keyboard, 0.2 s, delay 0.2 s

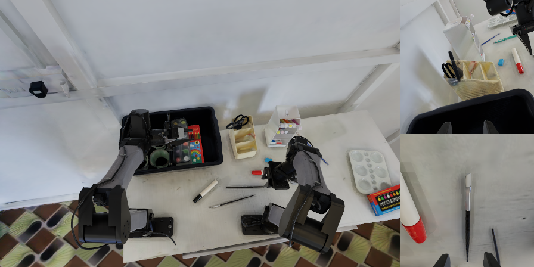R 246 842 245, -33 94 -5, 3 -4 -100, 31. L -49 686 375, 96 21 19, 10 39 -92, 29. Camera 900, -1 87 49, 100 2 0

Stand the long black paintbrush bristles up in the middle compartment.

R> a4 f3 s3 L> x1
